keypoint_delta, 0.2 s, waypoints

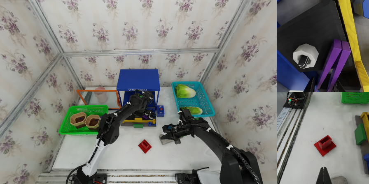R 126 718 259, -81 58 -8, -9 1 100, 0. L -9 792 476, -5 97 23, -44 18 -88, 29. Camera 860, -2 75 66, 100 3 0

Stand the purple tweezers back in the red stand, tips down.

R500500500500500500500499500 L500502500495500495499500503
